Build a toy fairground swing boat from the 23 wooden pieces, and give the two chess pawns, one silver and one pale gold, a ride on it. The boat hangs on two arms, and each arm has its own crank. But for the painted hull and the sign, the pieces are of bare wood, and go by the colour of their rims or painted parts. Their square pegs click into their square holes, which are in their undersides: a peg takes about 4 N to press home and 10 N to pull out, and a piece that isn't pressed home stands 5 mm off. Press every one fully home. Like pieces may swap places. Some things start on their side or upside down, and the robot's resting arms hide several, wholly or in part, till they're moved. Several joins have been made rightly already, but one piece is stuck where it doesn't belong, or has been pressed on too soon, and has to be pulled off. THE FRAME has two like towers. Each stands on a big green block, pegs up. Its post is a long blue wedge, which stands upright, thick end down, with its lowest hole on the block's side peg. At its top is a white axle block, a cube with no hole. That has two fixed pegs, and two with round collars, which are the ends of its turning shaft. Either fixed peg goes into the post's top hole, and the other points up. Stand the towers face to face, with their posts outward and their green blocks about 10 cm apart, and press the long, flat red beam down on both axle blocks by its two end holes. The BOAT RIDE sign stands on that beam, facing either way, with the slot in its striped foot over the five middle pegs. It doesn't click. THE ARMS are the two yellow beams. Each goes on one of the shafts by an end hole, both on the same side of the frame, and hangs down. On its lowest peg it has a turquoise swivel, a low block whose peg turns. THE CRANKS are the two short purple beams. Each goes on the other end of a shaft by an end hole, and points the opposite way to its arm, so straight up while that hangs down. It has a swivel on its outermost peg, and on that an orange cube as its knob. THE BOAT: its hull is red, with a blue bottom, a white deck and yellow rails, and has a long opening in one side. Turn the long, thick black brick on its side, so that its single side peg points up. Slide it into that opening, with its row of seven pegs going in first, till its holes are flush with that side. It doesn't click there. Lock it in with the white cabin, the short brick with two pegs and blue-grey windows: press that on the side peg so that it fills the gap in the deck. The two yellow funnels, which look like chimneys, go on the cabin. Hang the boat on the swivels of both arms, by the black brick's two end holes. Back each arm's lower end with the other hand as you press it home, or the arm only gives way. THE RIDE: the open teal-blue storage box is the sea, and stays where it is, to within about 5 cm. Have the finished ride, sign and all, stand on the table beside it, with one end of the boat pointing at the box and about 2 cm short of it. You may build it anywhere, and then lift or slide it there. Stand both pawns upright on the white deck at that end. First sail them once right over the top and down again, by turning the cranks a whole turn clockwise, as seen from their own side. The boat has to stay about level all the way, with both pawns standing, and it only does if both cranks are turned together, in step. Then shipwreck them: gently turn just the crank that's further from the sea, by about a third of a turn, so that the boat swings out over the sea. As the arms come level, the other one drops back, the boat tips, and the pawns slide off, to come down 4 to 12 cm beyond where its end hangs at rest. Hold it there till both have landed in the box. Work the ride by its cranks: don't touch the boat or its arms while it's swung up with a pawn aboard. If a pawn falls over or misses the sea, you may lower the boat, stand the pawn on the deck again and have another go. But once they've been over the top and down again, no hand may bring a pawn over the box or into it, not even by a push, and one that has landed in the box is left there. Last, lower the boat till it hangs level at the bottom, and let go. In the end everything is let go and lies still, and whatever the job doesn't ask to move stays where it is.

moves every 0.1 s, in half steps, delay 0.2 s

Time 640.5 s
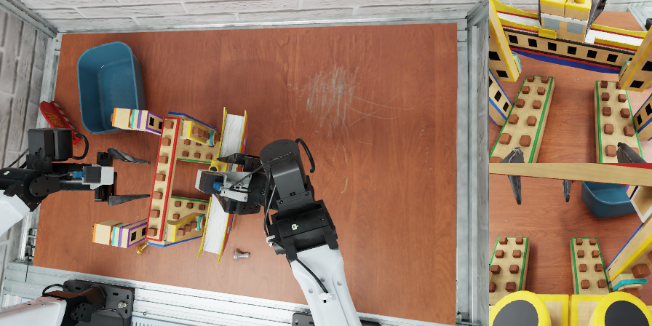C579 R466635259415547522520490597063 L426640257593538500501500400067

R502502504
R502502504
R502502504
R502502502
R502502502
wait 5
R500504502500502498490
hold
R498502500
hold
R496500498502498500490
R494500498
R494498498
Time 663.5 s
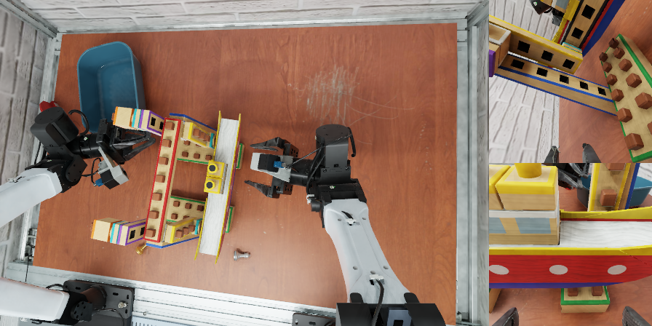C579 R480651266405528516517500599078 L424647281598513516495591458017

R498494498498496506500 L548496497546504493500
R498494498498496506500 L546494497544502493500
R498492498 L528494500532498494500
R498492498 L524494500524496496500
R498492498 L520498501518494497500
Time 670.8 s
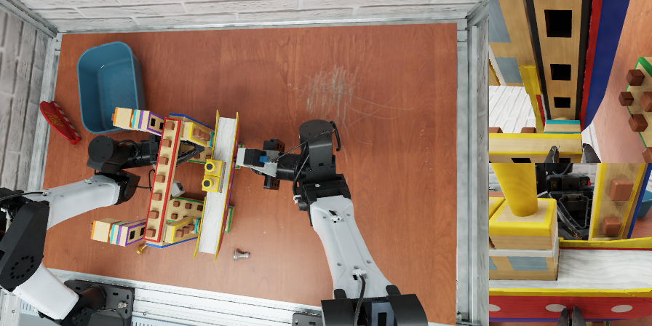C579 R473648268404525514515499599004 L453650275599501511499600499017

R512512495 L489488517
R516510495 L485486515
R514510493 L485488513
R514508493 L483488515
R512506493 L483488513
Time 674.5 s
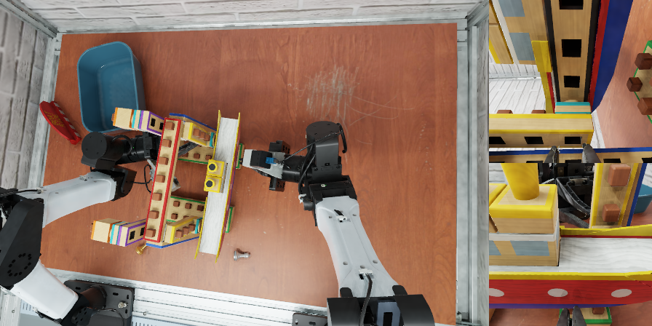C579 R475650267404525514515500599004 L450647279599499512501600501017

R458490495504490502500 L540504463502516502500
R458488495504490504500 L539504459502518502500
R447484489506486504500 L547504449502522502500
R443482488506484506500 L551504445500526502500
R441482486508484505500 L554504438500528502500
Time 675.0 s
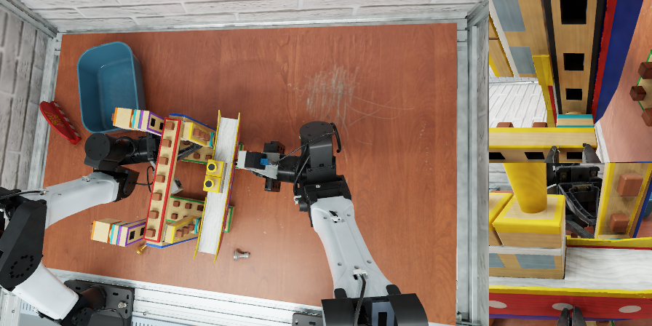C579 R473649267404525513513499599004 L453647277600499510501600502017

R441482486508484505500 L554504440500528502500
R443484486508484503500 L552504441500526500500
R447486483506484504500 L550504443500526500500
R447486483506484504500 L550504443500526500500
R463494490504490502500 L535504460500518500500
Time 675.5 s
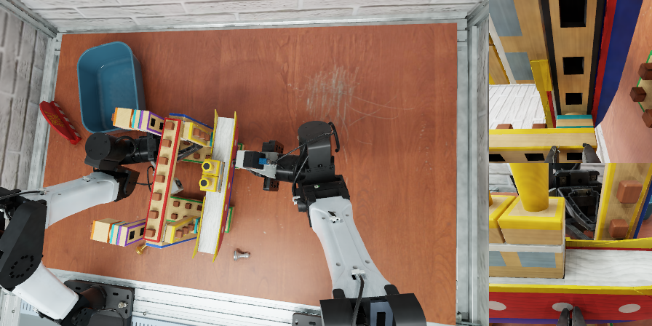C579 R472648267404524513513499599004 L453647277600499509501600502017

R478498497502494500500 L522506475500510500500
R482500499 L521506479500508500500
R492504503500498498500 L511506487498504500500
R498506504498500498500 L506506496498500500500
R505510508498502496500 L500508500498498502500
R508512507498504496500 L496508506498496502500
R513512511496506496500 L493508508498494502500
R511512509496506496500 L494508506
R514512507496504496500 L490508507
R518512505496504496500 L484508507
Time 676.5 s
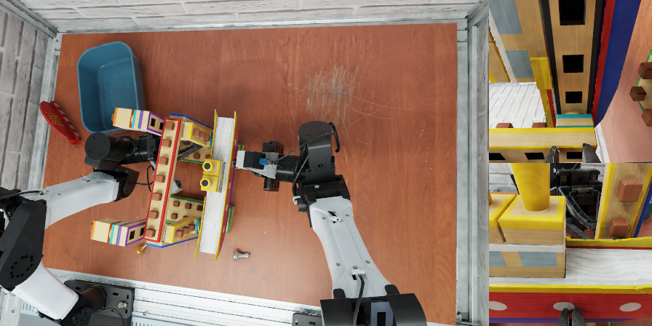C579 R472648267404524513513499599004 L453647277600499510501600502017

R516512503 L486508505
R514510503 L488508503
R512508501 L492508499
R508506499 L496508496
R504504500 L496508496
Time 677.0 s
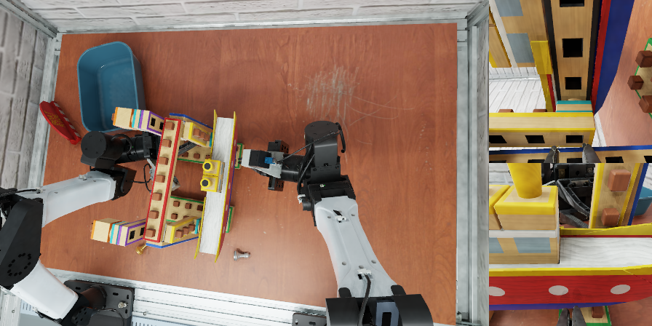C579 R475649268404525514515500599004 L450647279599499512501600502017

L498508494
L498508494
L500508494
L500508494
L500508494
L500508494
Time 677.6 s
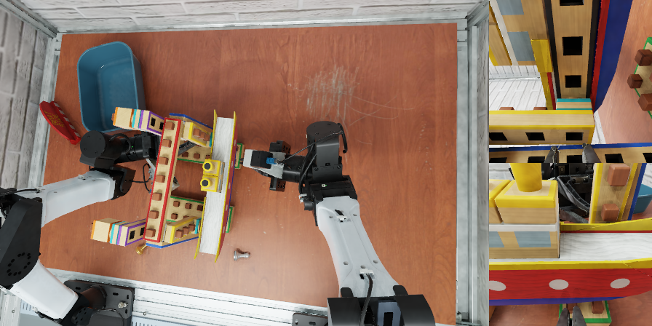C579 R476650267404525515515500599004 L450647279599499512501600502017

R500498504 L500508494
R500498504 L500508494
R500498506 L500506494
R500496506 L500506496
R500496506
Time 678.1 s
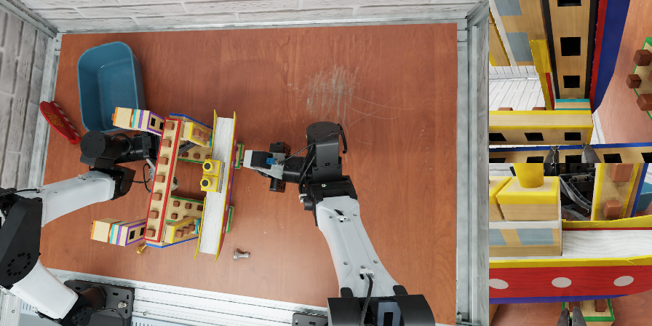C579 R476650267404526514515501599004 L450647279599500512500600502017

R500496506
R500496506
R500496506
R500496506
R500498506
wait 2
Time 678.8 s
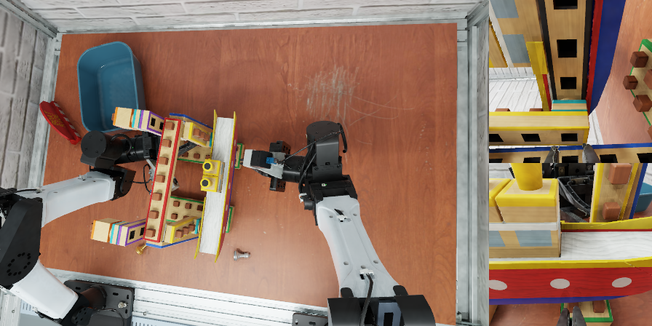C579 R476650267404526514515501599004 L450648279599500512500600501017

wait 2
R517502491 L482500501
R533502480502500498500 L464500504
R537500450510496497500 L454498503492498501500
R531496420516492497500 L454496501486498499500
R520490405520490497500 L464492494482498499500
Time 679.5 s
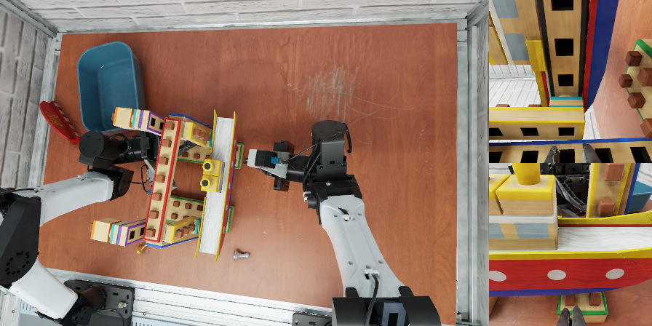C579 R479650267405526515516499599004 L447649279599501512499600500017

R512486401528488496500 L481486487474498498500
R508488401532488496500 L491484485466498498500
R509494415528490496500 L497484486468498498500
R505494416532488496500 L497488486460496499500
R500496414538488496500 L497490484454494499500
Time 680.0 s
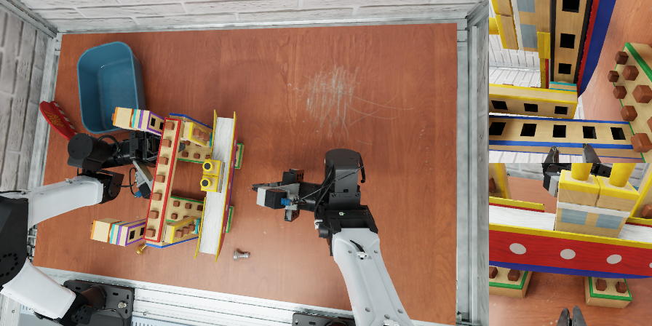C579 R483649252405527515511485598004 L441649277599502514499599486017

R494498410542486495500 L497492480446492499500
R488496415544486495500 L499492482444490500500
R482494435548484495500 L499494482442490500500
R474496444550484493500 L499496484440490500500
R469500458546486493500 L499498482440490500500
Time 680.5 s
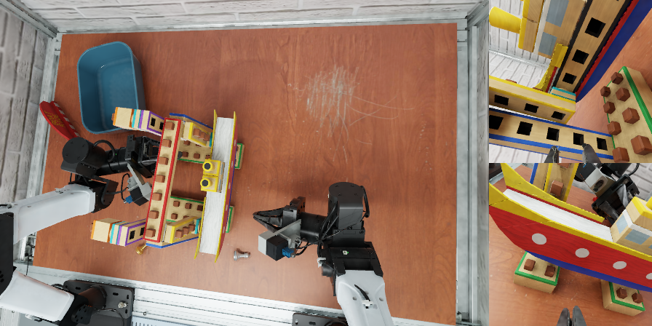C579 R484648237405526515504463593004 L440648272599507516500592460017

R470506470542490493500 L501498482440490502500
R473508488536494494500 L501498478440492502500
R474506498532496494500 L503498478440492502500
R476504506526498494500 L502500476438492500500
R478508505520500495500 L502502476438492500500
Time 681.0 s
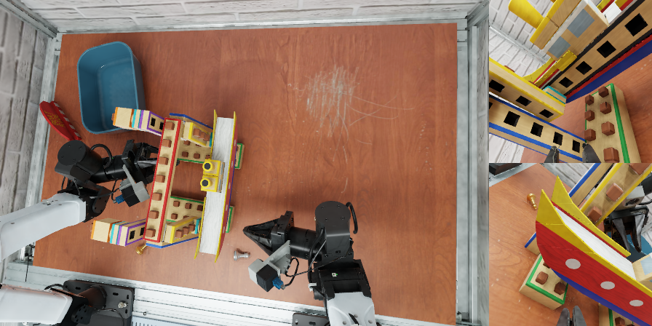C579 R478647230404525512495442581004 L439648268598513517503573432017

R484514505512502495500 L502502476438490500500
R488516503508502495500 L500500476440490502500
R490514501 L502498474440492502500
R492514499 L502498474440492502500
R492514499 L502502472440492502500
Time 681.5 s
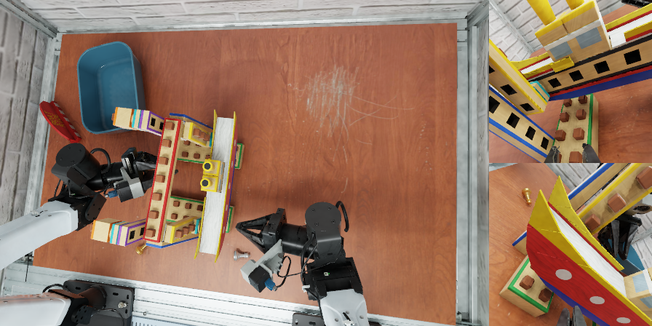C579 R475646232404524513493432573004 L438648264597519517507545411017

R494514498 L500504472438492502500
R494512496 L500504472438492500500
R496512496 L500500472440492500500
R496510496 L500500470440492500500
R496512496 L502498470440494500500
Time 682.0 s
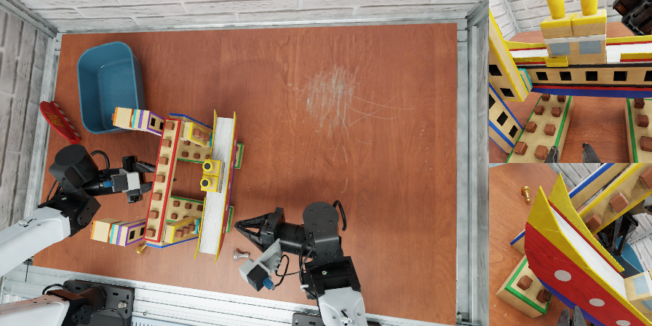C579 R474646232404524513492431572004 L437648260596524514510515402017

R496512496 L502496470440494502500
R496512496 L502498468440494502500
R496512494 L502494470442494500500
R496510494 L504492472444494500500
R498510494 L504492470442494498500
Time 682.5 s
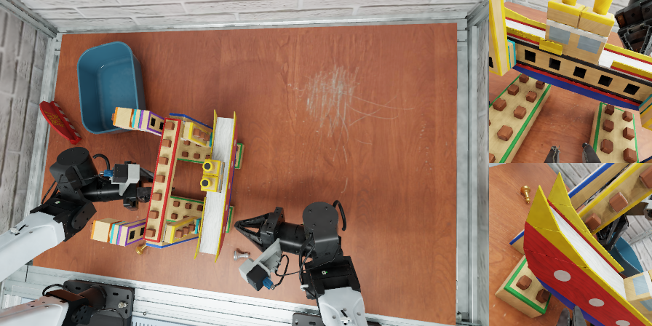C579 R474646233404524513492431572004 L437648254595530509517476404017

R500510494 L504490468442496498500
R500510494 L504488468442496498500
R500510494 L504486468442496496500
R500510494 L504484468444496496500
R500510494 L504482470444496496500
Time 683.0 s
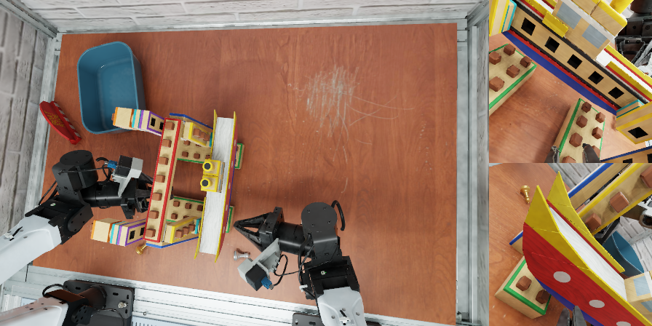C579 R474647233404525513492431572004 L436649249594533504523445420017

R500510494 L504482468444498496500
R500510494 L504482468444498496500
R500508494 L504482470443496494500
R500504498 L504478472445496493500
L504478472445496493500
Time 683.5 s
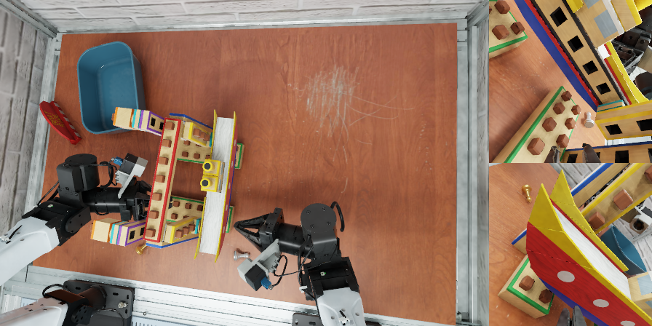C579 R474647232404525514492432573004 L435650244594534497527421445017

L504480470448496495500
L504482476458498495500
L505482478462498494500
L504484476464498494500
L502486476466500494500
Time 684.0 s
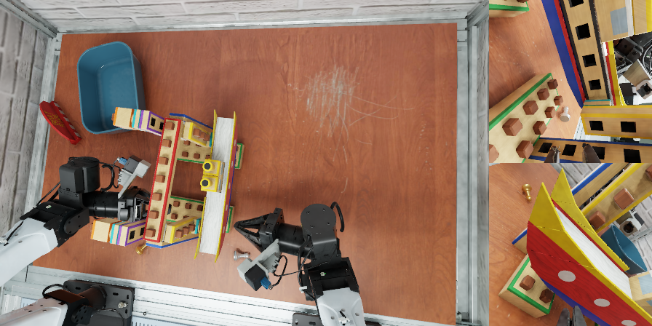C579 R474648232404526514493432573004 L435649240595532492528408473017

L503486478470500494500
L503486482476500494500
L503486486480500493500
L503486488484502495500
L505484490488502495500
